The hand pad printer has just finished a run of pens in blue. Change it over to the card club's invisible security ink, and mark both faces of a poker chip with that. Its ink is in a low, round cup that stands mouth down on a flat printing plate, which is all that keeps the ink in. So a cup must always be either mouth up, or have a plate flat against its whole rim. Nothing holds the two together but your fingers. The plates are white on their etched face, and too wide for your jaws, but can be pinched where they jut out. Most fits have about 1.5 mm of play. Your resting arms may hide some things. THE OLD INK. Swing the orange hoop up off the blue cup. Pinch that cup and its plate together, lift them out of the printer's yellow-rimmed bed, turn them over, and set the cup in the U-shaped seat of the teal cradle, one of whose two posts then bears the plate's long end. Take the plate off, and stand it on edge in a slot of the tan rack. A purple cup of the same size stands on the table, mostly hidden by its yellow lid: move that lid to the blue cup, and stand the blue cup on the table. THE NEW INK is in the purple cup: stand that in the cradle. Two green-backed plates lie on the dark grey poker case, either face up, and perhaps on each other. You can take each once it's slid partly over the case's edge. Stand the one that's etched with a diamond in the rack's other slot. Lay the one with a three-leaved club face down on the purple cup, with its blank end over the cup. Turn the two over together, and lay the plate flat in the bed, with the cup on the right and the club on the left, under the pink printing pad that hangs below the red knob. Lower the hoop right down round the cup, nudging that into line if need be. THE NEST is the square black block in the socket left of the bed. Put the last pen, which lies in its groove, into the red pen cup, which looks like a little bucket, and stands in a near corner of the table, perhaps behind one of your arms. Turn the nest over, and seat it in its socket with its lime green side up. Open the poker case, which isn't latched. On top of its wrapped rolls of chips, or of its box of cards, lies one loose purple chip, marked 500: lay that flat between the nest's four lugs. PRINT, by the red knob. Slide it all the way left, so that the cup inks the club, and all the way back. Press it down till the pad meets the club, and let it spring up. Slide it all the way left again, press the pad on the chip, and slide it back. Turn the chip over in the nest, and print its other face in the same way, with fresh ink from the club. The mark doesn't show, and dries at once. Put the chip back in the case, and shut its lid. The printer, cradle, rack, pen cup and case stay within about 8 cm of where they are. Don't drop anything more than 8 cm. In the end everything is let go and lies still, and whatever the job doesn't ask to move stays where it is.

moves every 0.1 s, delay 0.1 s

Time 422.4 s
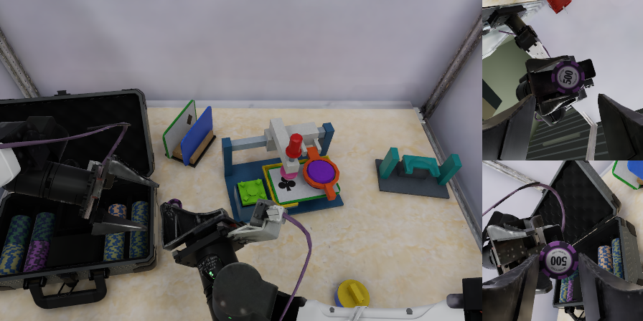C553 R477621318465498594544588518038 L467621316592540500525441576065

R498503500
R499503500
R499504500
R499504500
R499504500
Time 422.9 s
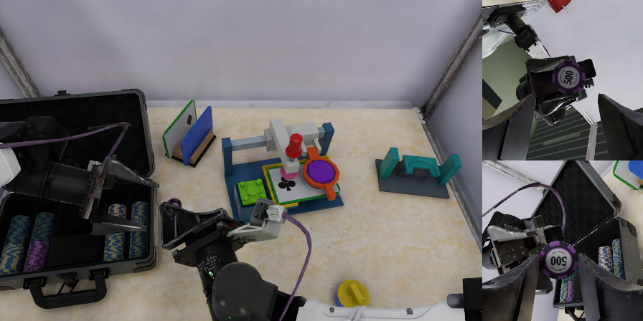C553 R477621318465498594544588518038 L467621316592539500525440576065

R499504500
R499504500
R499503500
R499503500 L503503502
R499503500 L507504502
R499503500 L512505502
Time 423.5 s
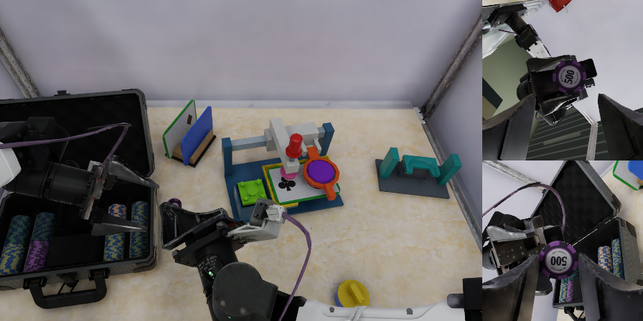C553 R477621318465498594544588518038 L467621316592539500526440576065

R499503500 L514506503
R499503500 L513507503
R500502500 L510505503
L508503503
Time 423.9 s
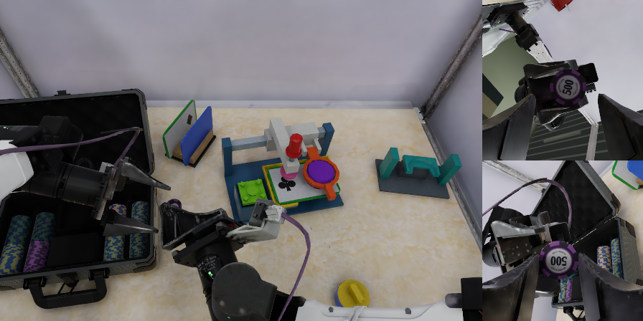C553 R477621318465498594545588518038 L472622316592539497527442577065

L508502502502498501500
L508502501502498501500
L508501500502498501500
L504501501502498501500
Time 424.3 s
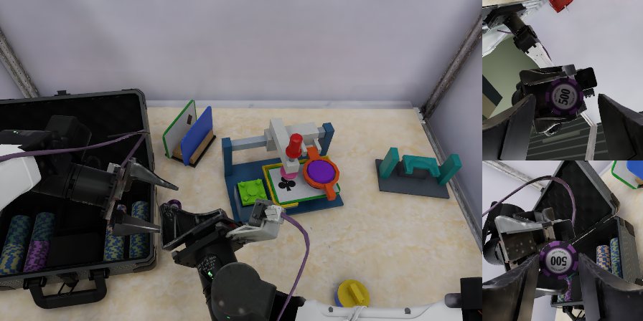C553 R477622318465498594545587518038 L474623316592539498527442577065

L502501501502498501500
L500501501502498502500
L499501500502498502500
L499501499502498502500
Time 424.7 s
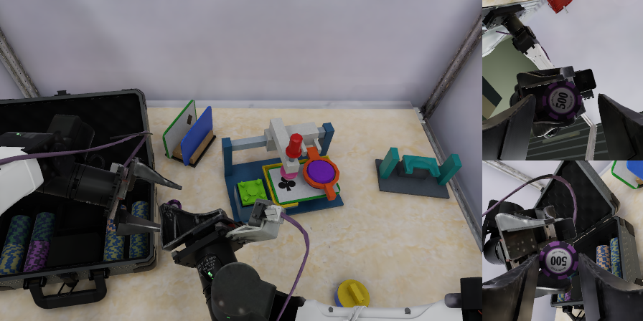C553 R477622318465499594545587518038 L475623317592539498526442577065

L499501499502498502500
L499501500502499502460
L499502501501499502460
L499504502501499502460
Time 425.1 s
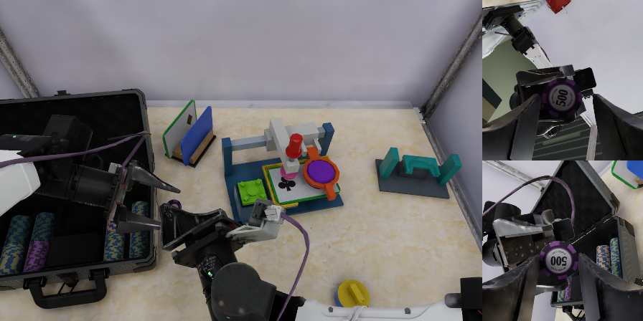C553 R477621318465498594545588518038 L475623316592539499526441576046

R499501498 L499503503501499501464
R499501498 L499503503501499501464
R499501498 L499503503501499501464
R499501498 L499502503
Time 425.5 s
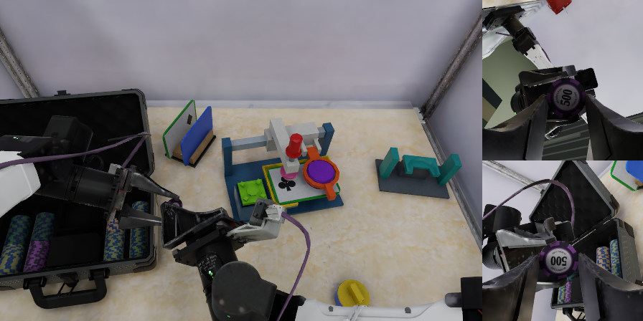C553 R477621319466498594545588518038 L475623316592539499526441576038

R499501498 L499502503
R499501498 L499502503
R499500498 L499502502
R499500498 L499502502
R499500498 L499502502
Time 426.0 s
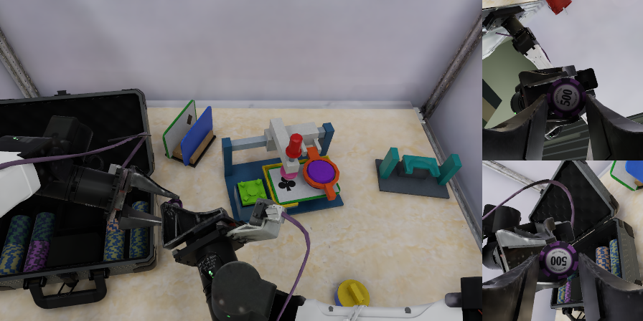C553 R477622319466498594545587518038 L475623316592539499526441576038

L500502502
L500502502
L500501502
L500501502
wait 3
R499500499
L500501501501500500514
L500500501501501500512
R499500498 L500500501501501500511
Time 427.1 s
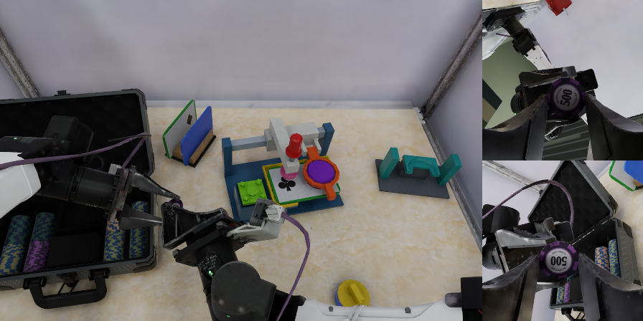C553 R477622318465499594545587518038 L476624317591541500526440576043

R502500502 L500497497498501498500
R503500503 L501496496497501497500
R503500503 L501495496497501497500
R503500503 L501495496497501497500
R503500503 L501497497497501497500
R503500503 L501498498497501497500
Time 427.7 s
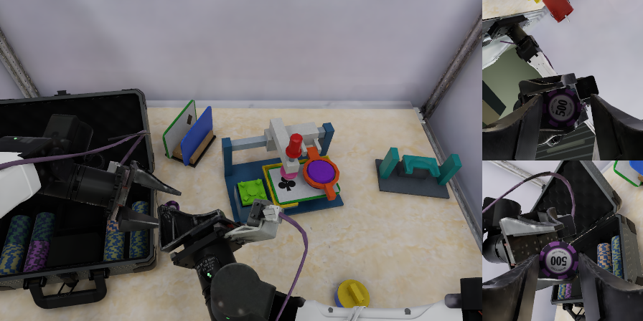C553 R476622317463498593545587519038 L475625317590543501527439575049

R504500503 L501499499497501497500
R503501503 L501499500497501498500
R503501503 L501498499498501498500
R503500502 L501496499498501498500
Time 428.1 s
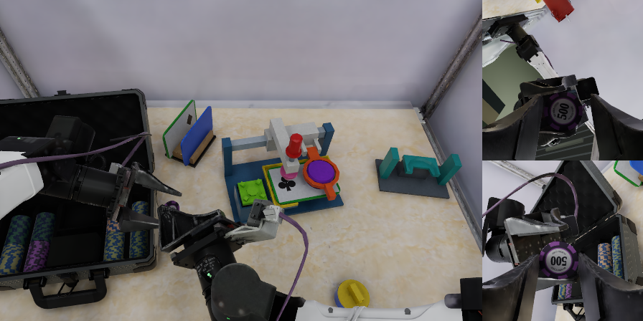C553 R476622317463498593545587519038 L475626318591542500527440576049

R502500502 L500495498
R502500502 L501494498
R502500502 L501495498
R502500502 L501495498
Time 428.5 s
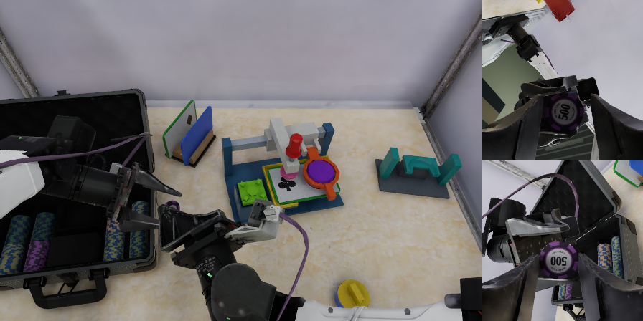C553 R476622318464498593545587519038 L475626318591542500528441576049

L500495499
L500496499
L500498499
hold
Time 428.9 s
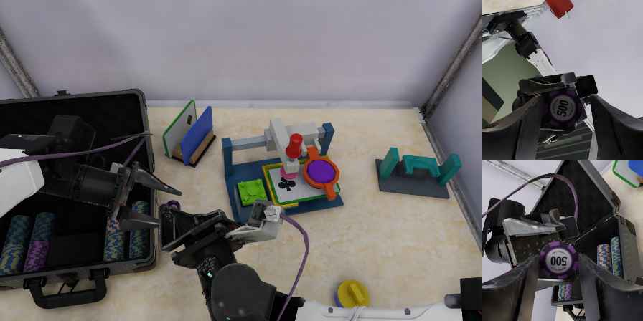C553 R476622318464498593545587519038 L476625317591541499527441576049

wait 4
L499501499
L498500498
L497500497
L497500496
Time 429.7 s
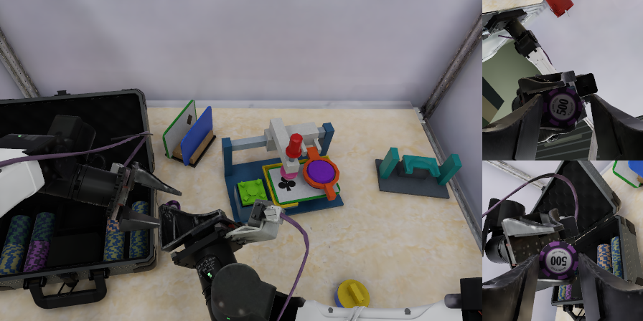C553 R476622318464498593545587519038 L476625317591541499527441576049

L497500496
L497500497
L498500497
L498500497
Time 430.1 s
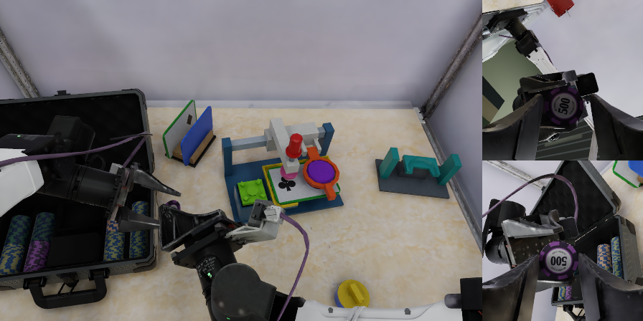C553 R476622318464498593545588519038 L475625317591541499527441576049

L498500497
L498500497
L499500497
L499499497
L500499497
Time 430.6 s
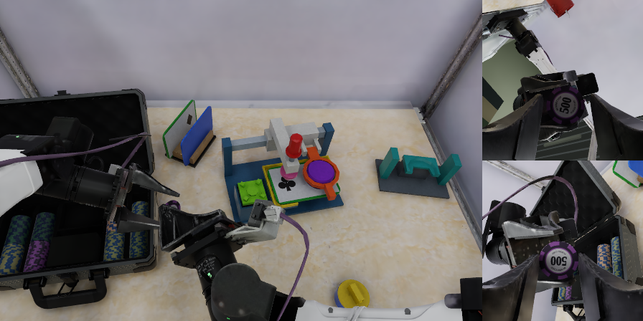C553 R476622318464498593545588519038 L475625317591541499527441576049

L500498498
hold
hold
hold
